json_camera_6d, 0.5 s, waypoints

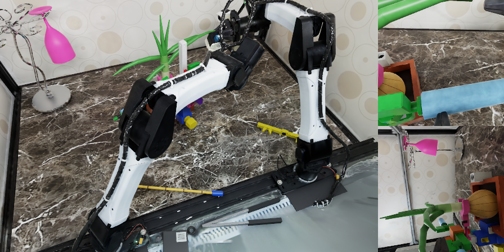R 82 -315 874, -97 25 3, 17 59 79, 0. L 66 -179 821, -31 -31 90, 93 -28 22, 0. Camera 730, 0 -62 -78
{"right": {"position": [0.082, -0.315, 0.874], "rotation": [-0.186, -0.769, 0.611, 0.174, 0.586, 0.791], "gripper": 0.000}, "left": {"position": [0.066, -0.179, 0.821], "rotation": [-0.186, -0.906, -0.379, 0.933, -0.284, 0.221], "gripper": 0.000}}

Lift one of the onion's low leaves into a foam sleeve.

{"right": {"position": [0.082, -0.314, 0.875], "rotation": [-0.192, -0.766, 0.613, 0.176, 0.588, 0.790], "gripper": 0.000}, "left": {"position": [0.059, -0.204, 0.841], "rotation": [-0.174, -0.907, -0.383, 0.941, -0.268, 0.208], "gripper": 0.000}}
